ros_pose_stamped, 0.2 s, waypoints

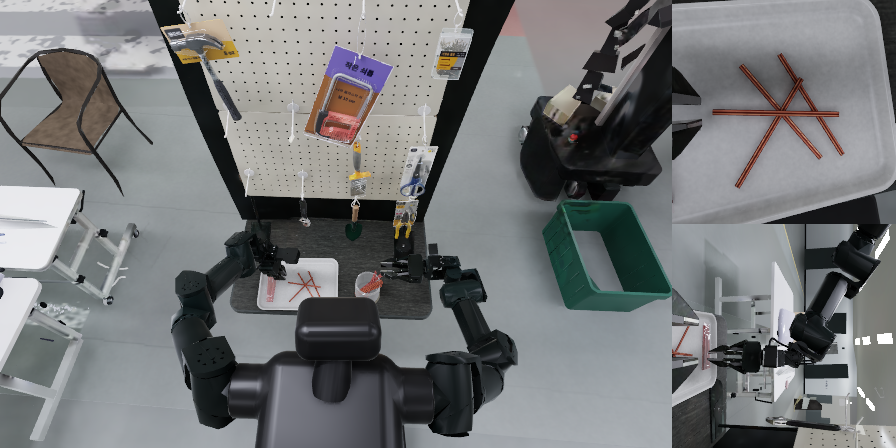R 455 -151 228, 3 100 -9, 100 -3 0, 24. L 507 220 58, -5 -27 -96, -99 16 0, 14. Camera -160 -28 1394, 56 3 -83, 3 -100 -2
right_pose: {position: {x: 0.4545, y: -0.1511, z: 0.2277}, orientation: {x: -0.529, y: -0.515, z: -0.485, w: 0.468}}
right_gripper: {position: 0.0242}
left_pose: {position: {x: 0.5071, y: 0.2200, z: 0.0582}, orientation: {x: 0.643, y: -0.754, z: 0.088, w: 0.106}}
left_gripper: {position: 0.0139}

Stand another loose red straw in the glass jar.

right_pose: {position: {x: 0.4546, y: -0.1510, z: 0.2277}, orientation: {x: -0.529, y: -0.515, z: -0.485, w: 0.468}}
right_gripper: {position: 0.0241}
left_pose: {position: {x: 0.5072, y: 0.2169, z: 0.0601}, orientation: {x: 0.640, y: -0.755, z: 0.090, w: 0.106}}
left_gripper: {position: 0.0135}
